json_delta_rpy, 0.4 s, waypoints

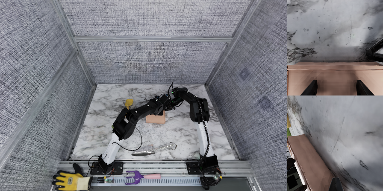R 424 -94 17, -23 73 -64, 17 -62 -77, 0. L 387 -27 53, 42 -3 -90, -9 -100 -1, 53. Camera -124 72 881, 64 0 -77, 0 -100 0

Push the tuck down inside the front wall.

{"left": {"position": {"x": -6.8, "y": 2.2, "z": -1.6}, "rotation": {"roll": 0.4, "pitch": 0.3, "yaw": 0.0}}}
